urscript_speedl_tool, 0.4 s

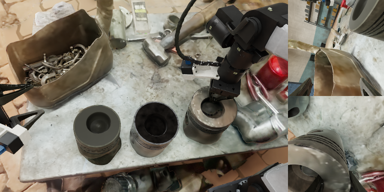R 265 480 285, 5 100 -4, 29 2 96, 40. L -198 478 228, 79 12 60, 13 93 -36, 79. Camera 634, 12 87 48, 99 -14 0

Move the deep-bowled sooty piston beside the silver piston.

speedl(in_tool([0.001, -0.025, 0.010, 0.00, -0.01, -0.23]), a=5) # right
rq_move(255) # right
speedl(in_tool([0.000, 0.000, 0.000, 0.00, 0.00, 0.00]), a=5) # left
rq_move(37) # left
